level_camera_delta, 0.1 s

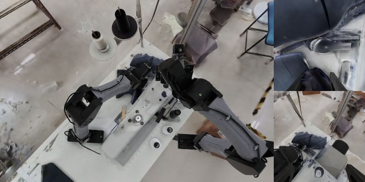R 130 583 256, 2 67 74, 100 -1 -1, 91. L -2 861 295, 16 92 35, 82 7 -57, 45. Camera 890, -2 97 25, 100 2 0

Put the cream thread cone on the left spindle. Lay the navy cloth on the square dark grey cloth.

R500500500500500500501 L488478526512496502499
